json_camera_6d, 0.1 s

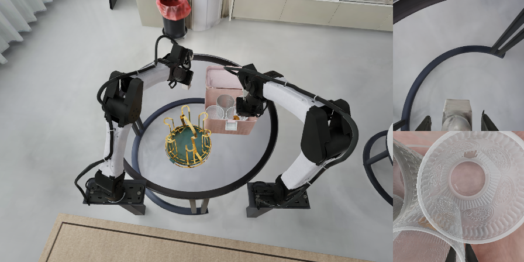R 196 -67 881, -4 32 95, 100 4 2, 8. L -50 -255 1017, 26 -11 96, 91 38 -20, 45. Camera 833, 1 -49 -87
{"right": {"position": [0.196, -0.067, 0.881], "rotation": [0.030, -0.946, 0.322, 0.999, 0.040, 0.025], "gripper": 0.008}, "left": {"position": [-0.050, -0.255, 1.017], "rotation": [0.339, -0.920, -0.196, 0.906, 0.375, -0.198], "gripper": 0.045}}

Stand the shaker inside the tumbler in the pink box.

{"right": {"position": [0.197, -0.062, 0.885], "rotation": [0.029, -0.940, 0.340, 0.999, 0.037, 0.017], "gripper": 0.000}, "left": {"position": [-0.049, -0.260, 1.012], "rotation": [0.348, -0.915, -0.205, 0.899, 0.388, -0.204], "gripper": 0.044}}
